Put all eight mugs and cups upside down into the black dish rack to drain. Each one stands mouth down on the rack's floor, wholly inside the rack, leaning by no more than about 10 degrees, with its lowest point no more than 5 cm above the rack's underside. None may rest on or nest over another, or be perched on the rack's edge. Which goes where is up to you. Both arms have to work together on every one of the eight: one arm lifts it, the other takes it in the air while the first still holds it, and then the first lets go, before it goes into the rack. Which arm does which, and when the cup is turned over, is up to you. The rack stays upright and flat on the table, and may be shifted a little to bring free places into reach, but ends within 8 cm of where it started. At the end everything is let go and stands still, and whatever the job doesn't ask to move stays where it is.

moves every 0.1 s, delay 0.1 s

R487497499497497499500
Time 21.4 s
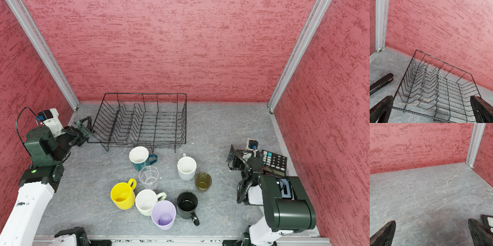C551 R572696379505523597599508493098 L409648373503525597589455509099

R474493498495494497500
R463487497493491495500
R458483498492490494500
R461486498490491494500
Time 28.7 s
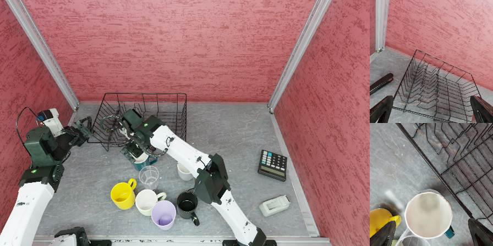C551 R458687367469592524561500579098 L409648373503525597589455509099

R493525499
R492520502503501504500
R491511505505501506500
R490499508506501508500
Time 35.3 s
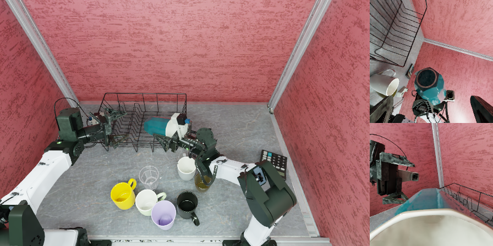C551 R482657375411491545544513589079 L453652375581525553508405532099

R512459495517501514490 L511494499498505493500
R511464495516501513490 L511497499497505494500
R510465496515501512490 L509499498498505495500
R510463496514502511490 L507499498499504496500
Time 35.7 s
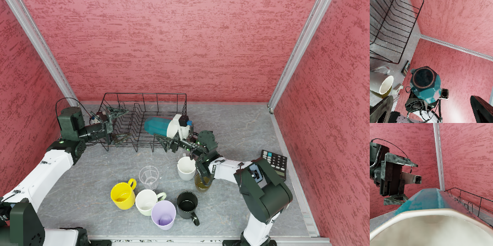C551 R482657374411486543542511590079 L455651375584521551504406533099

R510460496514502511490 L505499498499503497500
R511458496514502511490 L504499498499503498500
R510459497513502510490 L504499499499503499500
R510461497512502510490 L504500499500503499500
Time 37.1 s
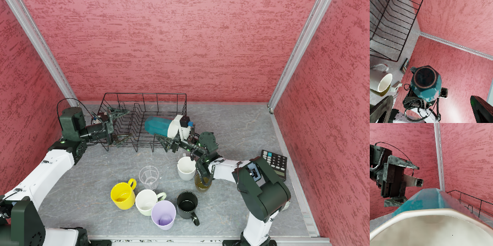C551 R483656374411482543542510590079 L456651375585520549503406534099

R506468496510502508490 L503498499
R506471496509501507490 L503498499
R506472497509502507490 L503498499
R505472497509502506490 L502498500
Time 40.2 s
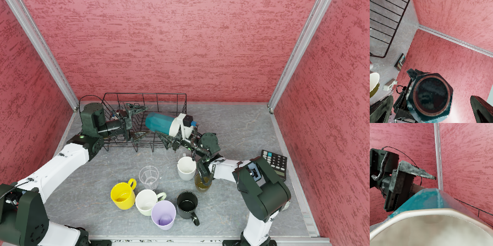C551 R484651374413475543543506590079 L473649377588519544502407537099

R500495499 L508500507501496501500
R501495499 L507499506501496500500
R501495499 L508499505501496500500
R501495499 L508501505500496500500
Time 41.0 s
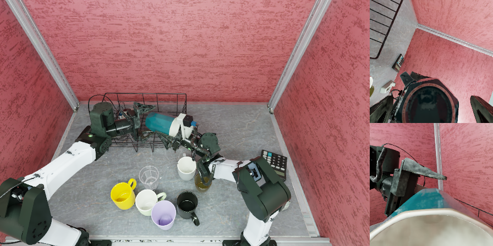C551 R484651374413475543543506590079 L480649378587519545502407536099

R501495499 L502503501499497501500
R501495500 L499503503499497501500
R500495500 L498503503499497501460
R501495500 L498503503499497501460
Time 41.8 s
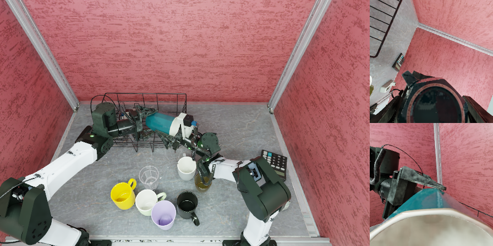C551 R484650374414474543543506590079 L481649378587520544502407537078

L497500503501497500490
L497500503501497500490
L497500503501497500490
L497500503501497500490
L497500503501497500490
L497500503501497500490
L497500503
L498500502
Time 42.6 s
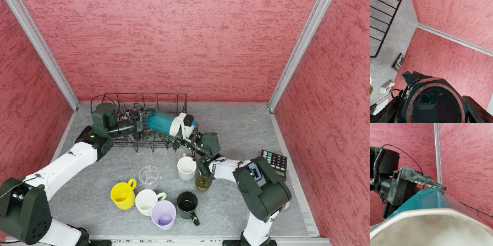C551 R485650374413474543543505590079 L481649378587519545502407537078

L498500502
L498500502
L498500502
L498500502
L497500502
L497500503
L498500502
L498500502
L498500502
L497500502
L498500502
L498500502
L498500502
L498500502
L498500502
L498500502
L497500502
R500499501500500500521 L498500502
R500499501500500500521 L498500502
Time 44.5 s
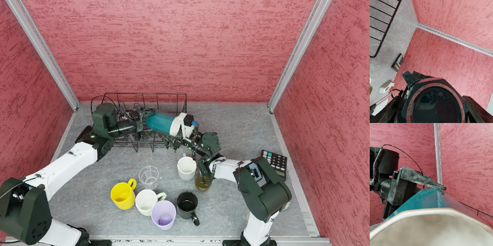C551 R485650374413474543543505590079 L482649378587519545501407537078

R500499500500500500519 L498500502
R497515501497499497500 L501495498
R494534504493498493500 L503491496503504499490
R491540505492498491500 L504491495503504499490
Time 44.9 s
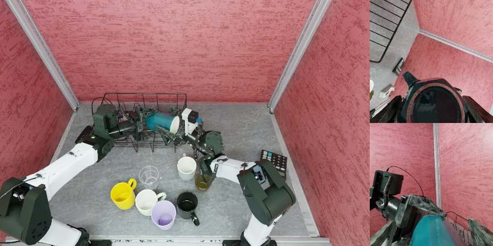C551 R487639373417463543545502589098 L480652380584522549501408539078

R499539501492498490500 L500492497503504499490
R507539498491497490500 L496493499503504499490
R519537491491497490500 L492494501503504500490
R527536486491496490500 L487495505503504500490
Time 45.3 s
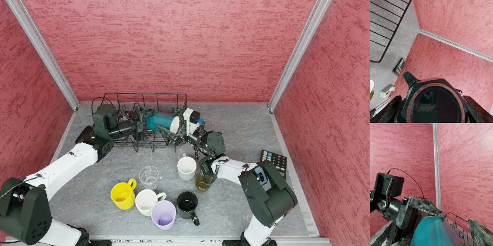C551 R489637372418462543546502589098 L480652380584521549501408538078

R517540489490496489500 L490494503503504500490
R515543489489495488500 L496495505505506502490
R517547490486495487500 L501493507508508505490
R515555490481497484500 L505493514513509510490
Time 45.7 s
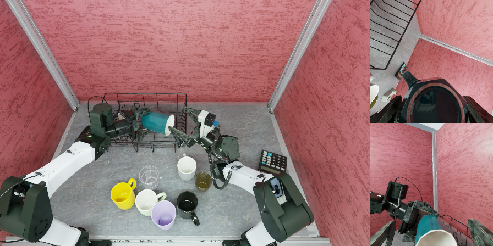C551 R500633367419460543547499588098 L475654383582524551503408538078

R512558494477499482500 L507490520517509513490
R500567498471500478500 L509489522521509516490
R493579504466502475500 L510490524522509518490
R489582510468501477500 L508491515517507514490
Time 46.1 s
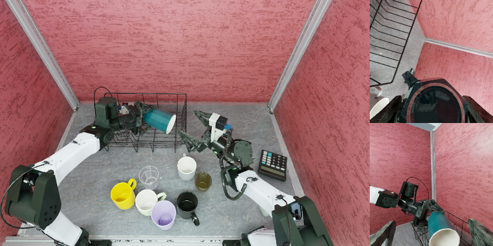C551 R508630361419466548550501586098 L476656390581530551518405527078

R489581513472500480500 L506490506512506508490
R488575513477499484500 L504489498507505504490
R490573509475501482500 L508489506511506507490
R490573506472503478500 L511489516515507512490
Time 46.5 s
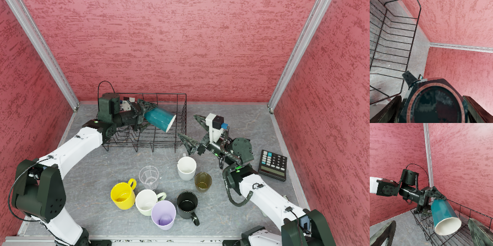C551 R508637362419479554554508584098 L476658394578535552529406519078

R492575503468505475500 L515489524520508516490
R493573501467506474500 L516491526521508519490
R495577501466507473500 L515494524521508520490
R496577501470504476500 L511493514516507514490
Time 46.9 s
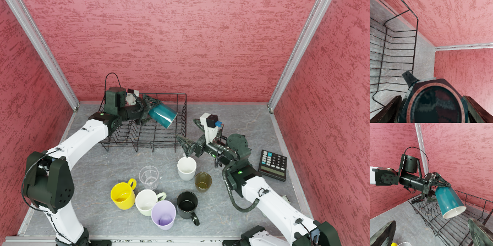C551 R507641362422497562561514578098 L479659402574540555545411505078

R497573501475501480500 L508491505511506508490
R498572498474502479500 L508490508512506509490
R496569494472503477500 L512490515516508513490
R496568492470504475500 L515492522519509517490
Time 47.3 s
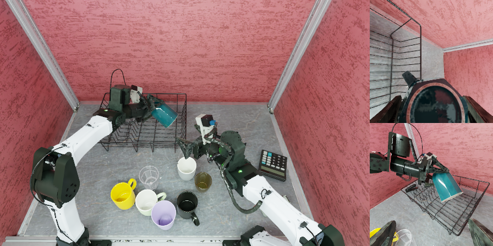C551 R507648363427516567568519570098 L479661407569544557557418495078

R498573491468504473500 L515496521519511520490
R500574493471503476500 L512495511514509515490
R501573493475500480500 L508492503510508509490
R502575491473501479500 L508493504511508510490
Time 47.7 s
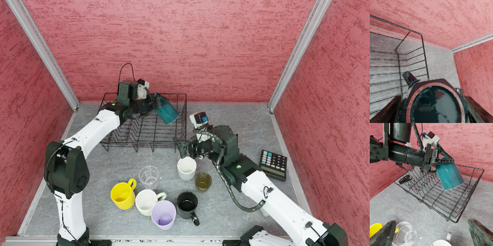C551 R506651363435533569576519563098 L482664413564549559570431482078

R500572489470502478500 L511493511514510514490
R498572488467503476500 L514495516516511518490
R500574485465504474500 L516499517517512520490
R504578483464506473500 L514502515517512522490
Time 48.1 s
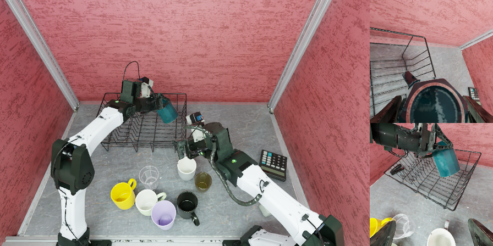C551 R506656363443549566581520555098 L483666417559553561578444472078

R507573482469503476500 L511499509513510516490
R509572480469503476500 L510498510513510516490
R510570478468504475500 L510497512514510517490
R507569478466505474500 L512496517517511519490
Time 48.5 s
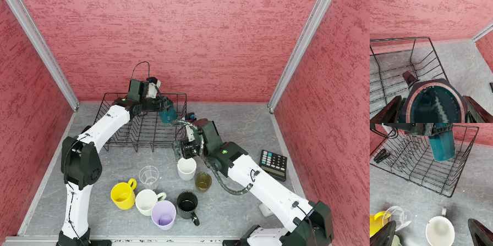C551 R506663363456566561588518544098 L485671421553558562585463462078

R509571476464505473500 L513499517517512521490
R513571474464505473500 L512504514515511519490
R515567472467504475500 L510505510512509516490
R516561470469503477500 L508504507510508512490
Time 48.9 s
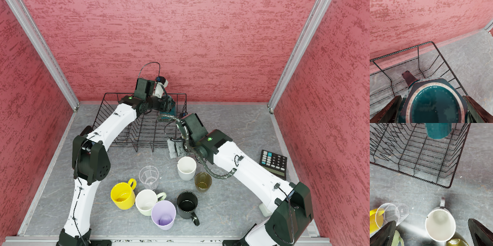C551 R504670363471581550593513534098 L487675427546560565586486451078

R515554471473501480500 L508497506508507508490
R514549473476499482500 L508492505508506504490
R513547474478498483500 L509489504507505501490
R512546474478498484500 L510489503507505500490
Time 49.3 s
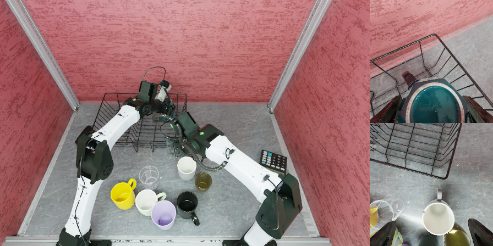C551 R506674361480588543596509527098 L486681428542563565586497448078

R511546475478498484500 L511492503506505499490
R511546475478498484500 L511495503506505499490
R511544475479497485500 L511497502505504499490
R511542475480496486500 L510496501504504499490
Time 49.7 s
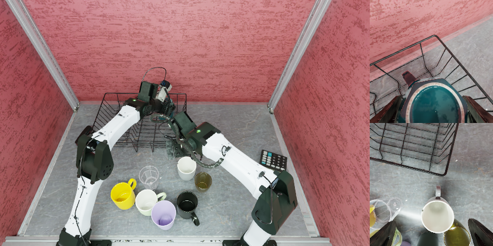C551 R506676361483590539597507525098 L486681429541562566585500447078

R511540476481496486500 L510493501504504498490
R510540477482496487500 L510490502505504497490
R510540477482496487500 L510491502504504497490
R510541476482495487500 L510490501504504497490
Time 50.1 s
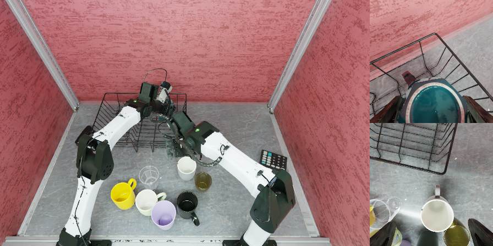C551 R506676361485591538597506524098 L487682429541562567585500447078

R510540476482495487500 L510489501504504497490
R510540477482495487500 L510489501504504498490
R510540477483495487500 L510489501504504498490
R510540477483495488500 L510489501504504497490
R510540477483495488500 L510489501504504497490
R510540477483495488500 L510489501504504497490
R510540477483495488500 L510489501504504497490
R510540477483495488500 L510489501504504497490
R510538478483496488500 L510489501504504497490
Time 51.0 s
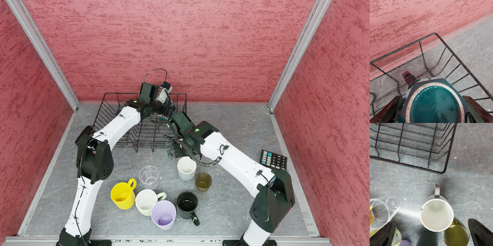C551 R506677360486592537597505524098 L487682429541562567585501447078

R509531479485496490500 L509489501504504498490
R508519483489497493500 L509489501504504498490
R507509486493498496500 L509490500503504498490
R506508488494498497500 L508490500503503498490
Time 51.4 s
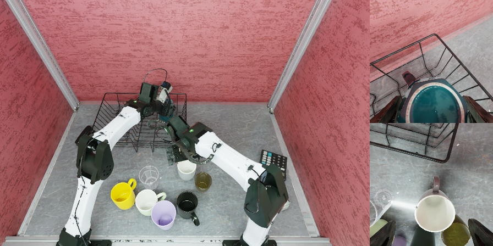C551 R507684358492595528597501525098 L487682429541562567585501447078

R506507488494498497500 L508490500503503497490
R506507488494498497500 L508490500503503498490
R506507489494498497500 L508491500503503498490
R506507489494498497500 L508491500503503498490
R506506489495499497500 L508491500503503498490
R506506489495499497500 L507491500503503498490
R506506489495499497500 L507491500502503498490
R506507489495499497500 L507491500502503498490
R507512490495499497500 L508491500503503498490
R507516491495499497500 L508491500503503497490
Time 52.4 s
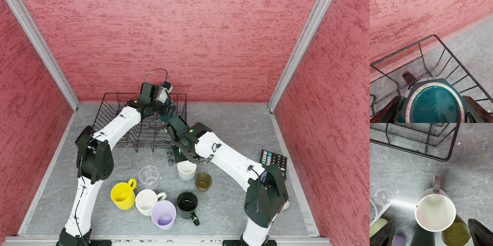C551 R507685357492596528597501526098 L487682429541561567585501447078

R506523493495499497500 L510491500503503497490
R505527495496499498500 L511491499504503497490
R504530496497499499500 L512491499504503497490
R503529497497499499500 L512491499504503497490
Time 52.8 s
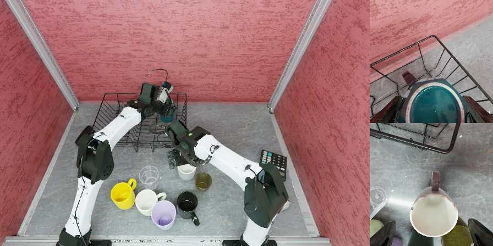C551 R508691356494597525596499526098 L488683429542561567584501446078

R502524498 L510487499504503497490
R501519499 L509486501504503496490
R502519498 L508486501504502496490
R503518497497499499500 L508487500504502496490
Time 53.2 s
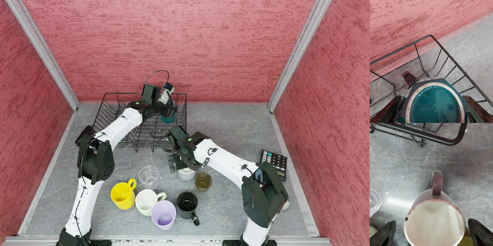C551 R508697356493596526596500527098 L489683429543560567584501446078

R503518497497499499500 L508488499504503497490
R504516497496500499500 L508487499504503497490
R504516496496500498500 L509484499504503496490
R504516496496500498500 L509482500505503496490
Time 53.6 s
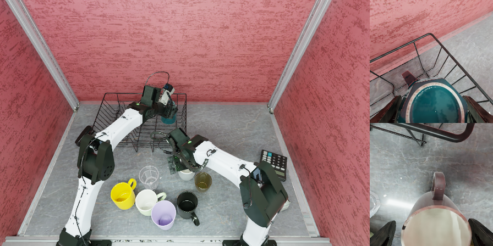C551 R508700356492596527596500527098 L489684428543560567584501446078

R505515495496500498500 L509482499504503496490
R506513494496500498500 L509483499504503496490
R506510495496500498500 L508482499504503497490
R506509495496500498500 L508482499504503497490
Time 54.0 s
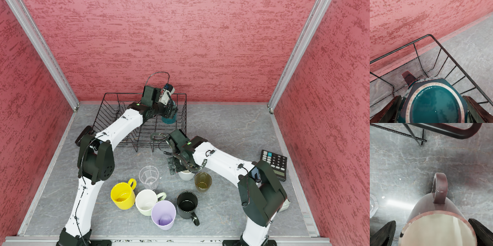C551 R508702356492596527596500527098 L490684429543560568584501445078

R506508495496500498500 L508482499504502497490
R506508494496500498500 L508482499504502496490
R506508494495500498500 L507482499504502496490
R506508494495500498500 L507483499504502497490
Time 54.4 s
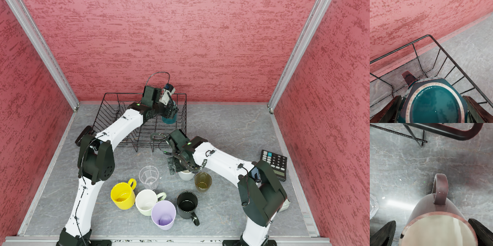C551 R508702357492596527596500527098 L490684428543559568584501445078

R506508494495500498500 L506482499503502497490
R506508494495500498500 L506481500504502497490
R506508494495500498500 L506480500504502497490
R506508494495500497500 L506481500504502497490
